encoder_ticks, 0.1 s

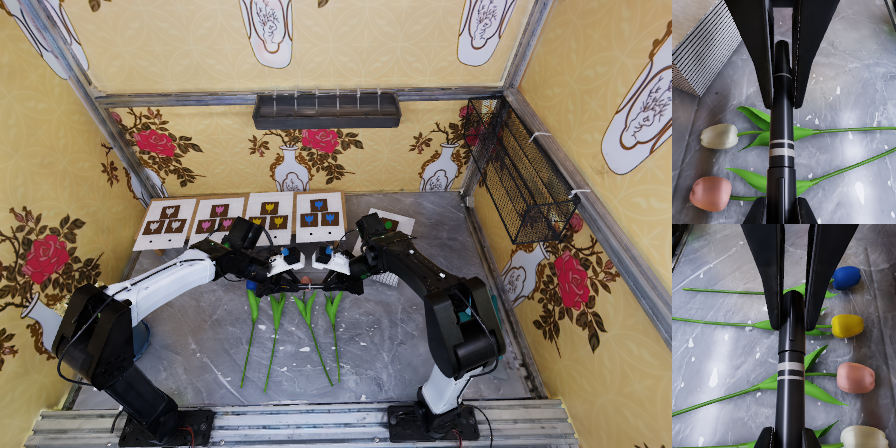R joints 20 96 67 -43 -49 -61, 287 -68 143, -5 78 -63, 100 1 -5, 15. L joints -29 97 69 -33 43 47, 286 14 145, -3 -76 -65, -100 -1 5, 16. Camera -132 -97 878, 64 0 -76, -2 -100 -2
2273,3137,2814,1563,1486,1350,15,1715,3154,2833,1669,2533,2585,16

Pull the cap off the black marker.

2258,3143,2816,1561,1487,1337,0,1729,3151,2826,1669,2523,2597,0
